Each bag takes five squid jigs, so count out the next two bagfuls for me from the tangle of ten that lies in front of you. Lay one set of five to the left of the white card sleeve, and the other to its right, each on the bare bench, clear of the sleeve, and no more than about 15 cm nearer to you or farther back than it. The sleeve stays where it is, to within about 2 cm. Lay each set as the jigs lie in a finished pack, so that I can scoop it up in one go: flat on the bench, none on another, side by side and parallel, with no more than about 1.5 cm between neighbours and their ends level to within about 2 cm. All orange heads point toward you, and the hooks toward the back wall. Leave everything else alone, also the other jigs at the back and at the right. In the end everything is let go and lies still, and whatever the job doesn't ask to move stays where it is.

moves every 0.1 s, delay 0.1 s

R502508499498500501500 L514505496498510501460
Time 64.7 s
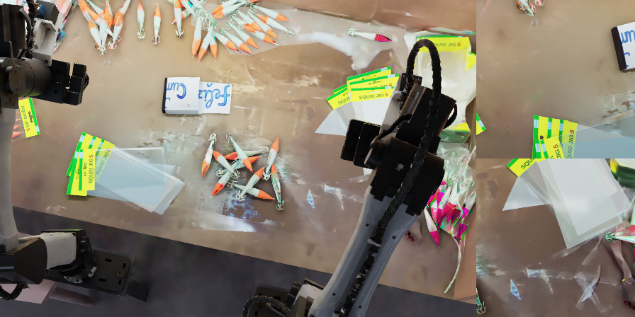C572 R561708332510588546597501476093 L425711361510588547598500479093

R504515497495500501500 L527510492496520502460
R509533494490500503500 L552520485493538504470
R512547492486499504500 L569528478490552506490
R517564490480499505500 L581534474489561508495
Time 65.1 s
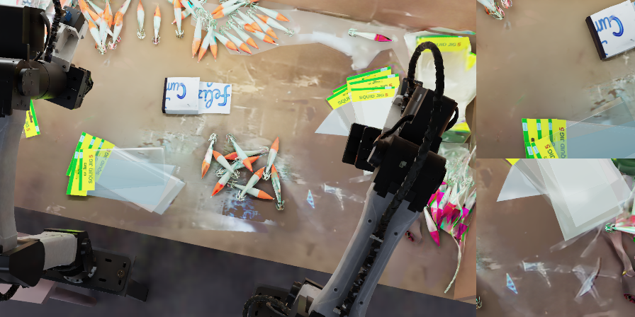C572 R563717330509592538597502474093 L439715358519590538587503450045

R519574490477497506500 L583536472489565510500
R521577489476497506500 L582535472492567512500
R522576488477497505500 L580534472494567513500
R518560491482497503500 L579530473498568513500
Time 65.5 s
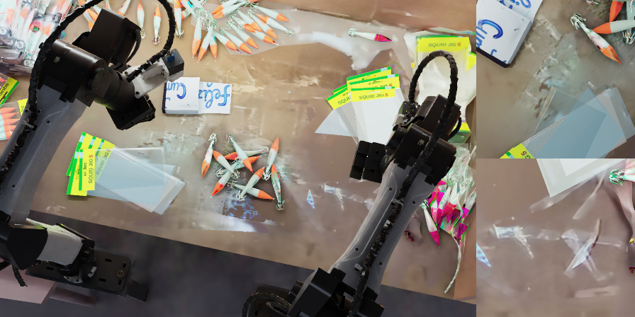C572 R570742326500599512596503473093 L467727350524596510533501406045

R515546493486497502500 L579526475501568512500
R509525496492497501500 L577526476504568512500
R504511496495497500500 L575528477506568512500
R500504496497498501500 L572529477510567510500
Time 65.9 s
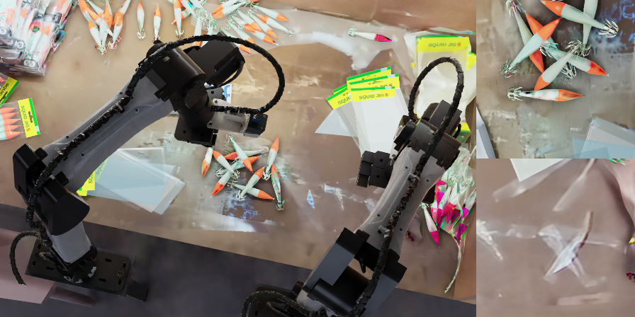C572 R574753326500600502597501475093 L496737342516599497463504407045

R498502495497498501500 L569529478513567508500
R497502495497499502500 L555523483512557506500
R497502494497499502500 L544517489511547505500
R496502495497499502500 L522509497507529504500
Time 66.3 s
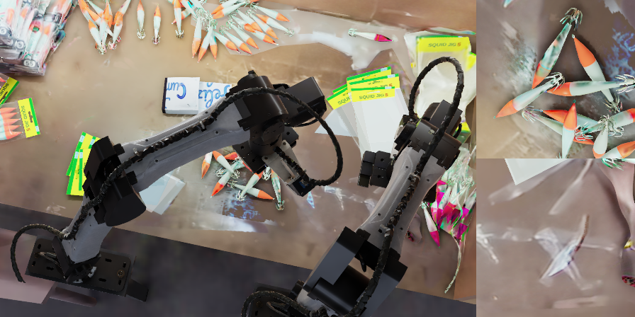C572 R574753326500600503597501476093 L519746334510600501416509447045

R496502495497499502500 L506504502504516504500
R497502495497500502500 L495501502501508504500
R498502496 L494500501500504503500
R499501498 L494502500499502503500
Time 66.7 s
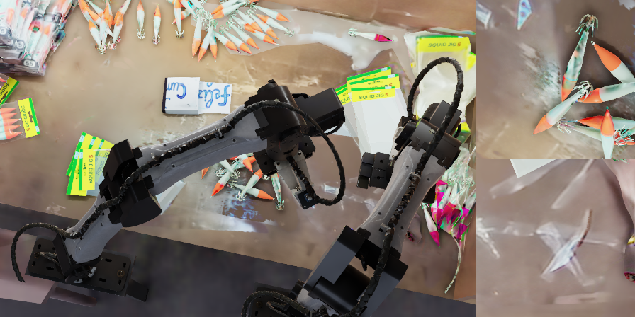C572 R573754325498600500597502476093 L522746335510599505409511459045

L494502499499501503500
L495502499499501503500
L496502500
L498502501
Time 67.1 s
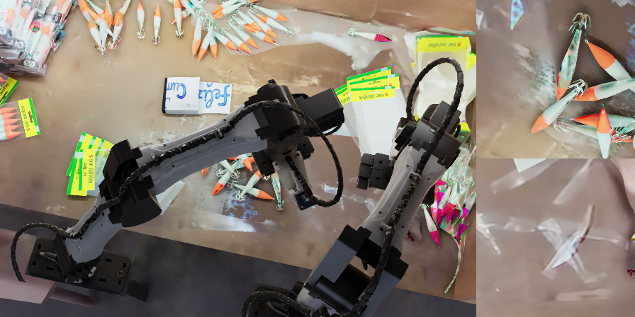C572 R573754325498600499597502476093 L520747334508600504409509460045

hold
hold
hold
hold
hold
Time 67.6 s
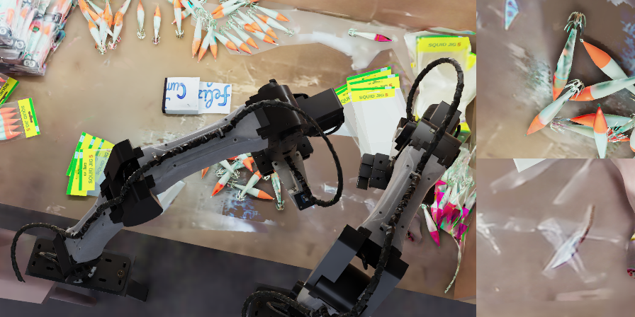C572 R573754325498600499597502476093 L520747335507600504409508460045

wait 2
L500513503499499501500
L500525505499499502500
L500550508498499505500
L501569510497499506500
L504578510498499505500
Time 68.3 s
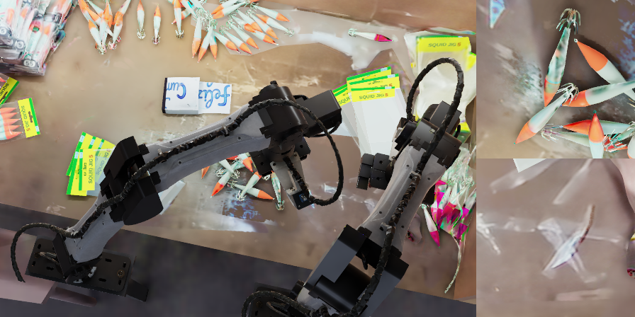C572 R573754325498600499597502476093 L519758336501600501409501459045

L506579509
L508560507
L510543505502501496500
L511526505502501495500
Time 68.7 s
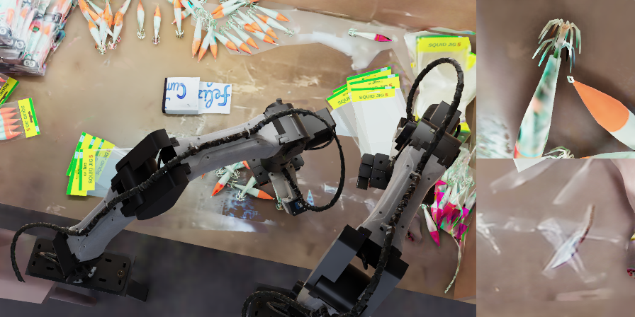C572 R573754325498600499597502476093 L518780338495600498409495458045

L509519504502501496500
L504516501
L501514500
L499513498
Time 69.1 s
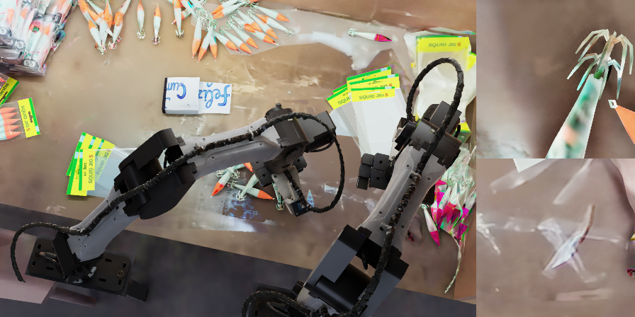C572 R573754325498600499597502476093 L520783339499600500409499458045

L500514497
L500514497
L500513497
L501511498
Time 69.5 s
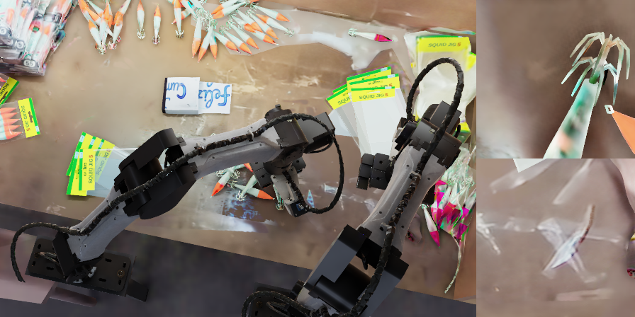C572 R573754325498600499597502476093 L520784338498600500409498458045

L501510498
L499508497
L498507496
L498505496
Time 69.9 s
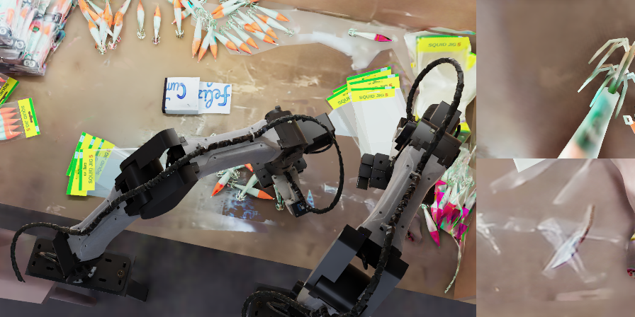C572 R573754325498600499597502476093 L520786339499600500409500458045

L499503497
L500502498
L500502498
L500502497500501500464
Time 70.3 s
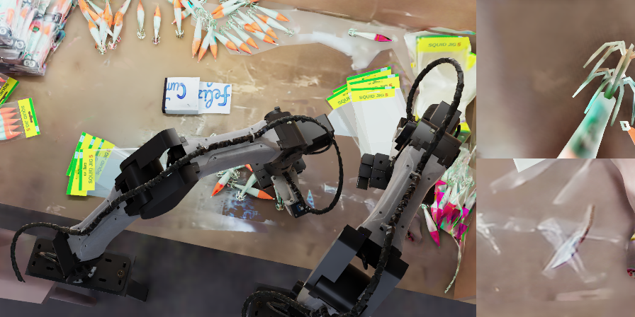C572 R573754325498600499597502476093 L520786339499600500409499458045

L500502497500501500464
L498502497499501501480
L497502498499500501481
L497501498499500501481
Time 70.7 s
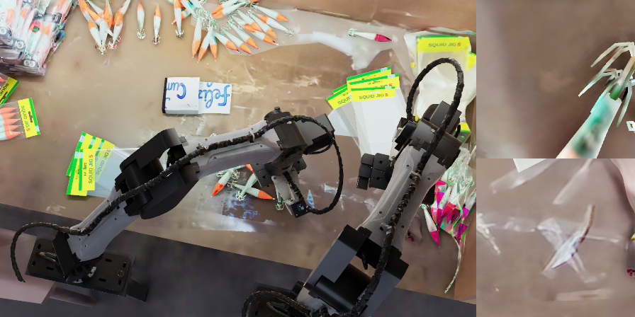C572 R573754325498600499597502476093 L521787339500600501409500458029

L498502497
L498501497
L498502498
L497501498
L497501498
L498501498
L498501498
L497501498
L497501498
L498501498
L498501498
L498501498
L498501498
L498501498
L498501498
L497501498499500501517
L497501498499500501517
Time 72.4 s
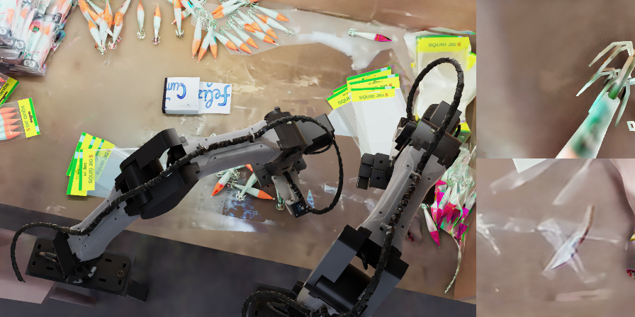C572 R573754325498600499597502476093 L520786339500600501409500458030

L498493498499500501514
L503486500
L503466500
L503447499
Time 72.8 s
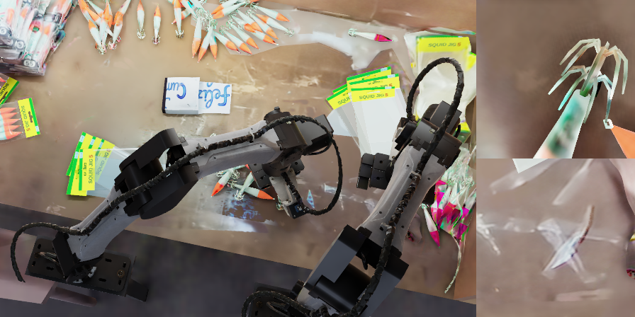C572 R573754325498600499597502476093 L518786338496600499409496458043

L503427496501500496500
L499414492502500496500
L495418489502500496500
L495425488502500496500
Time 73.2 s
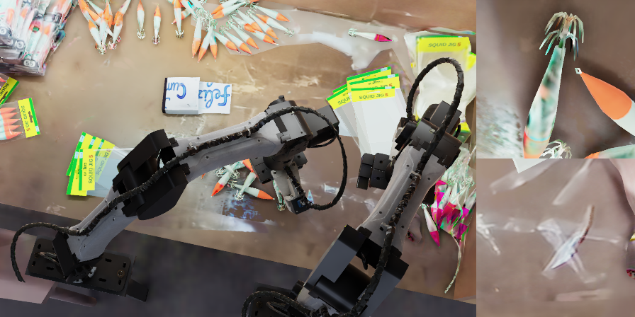C572 R573754325498600499597502476093 L518769337496600499409496459043

L495447491501499496500
L496465495501499497500
L498475498501499497500
L502477500502499495500
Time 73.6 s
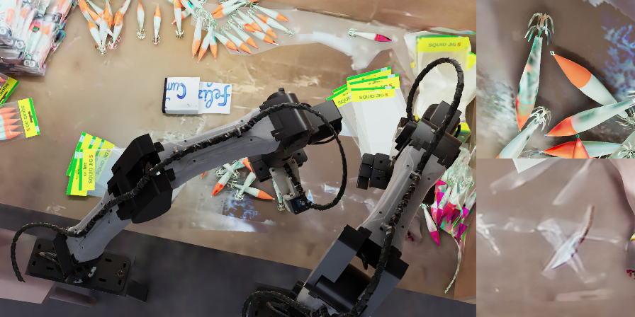C572 R573754325498600499597502476093 L516762334493600498409493460043

L505477501503499494500
L506477502503499493500
L506478502503499493500
L504482501502499494500
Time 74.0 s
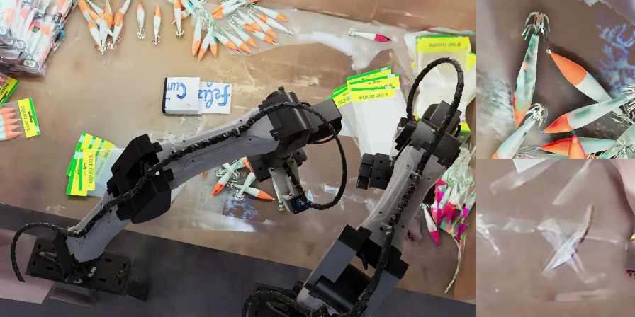C572 R573754325498600499597502476093 L517759335496600499409496459043

L503490500501499497500
L502499500
L501504499
L500506499
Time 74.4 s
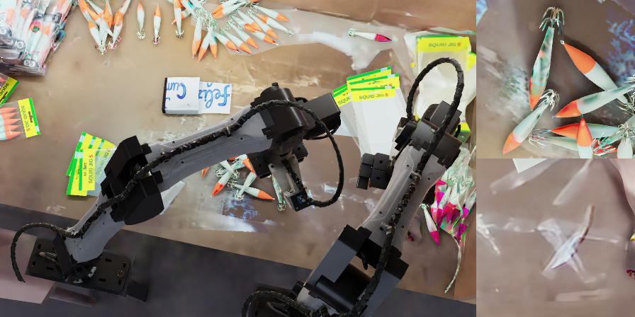C572 R573754325498600499597502476093 L517754335500600501409500458043

L500506499
L500506499
L500506499
L500506499
L500506499
L500506500
L500505500
L500504500
hold
